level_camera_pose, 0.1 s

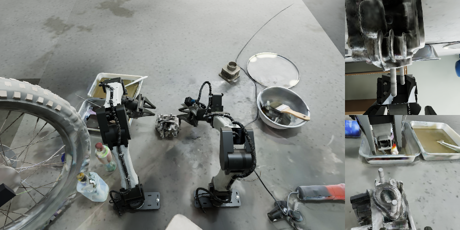R 32 808 550, -90 32 29, 28 -8 96, 32. L -98 799 559, 87 50 -1, 6 -8 99, 34. Camera 968, 0 83 56, 100 1 0
R508702388410532529528492596032 L475700390587550499506492599034

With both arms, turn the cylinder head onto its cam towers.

R508704385408530524525501597032 L476701387587550496506498600035
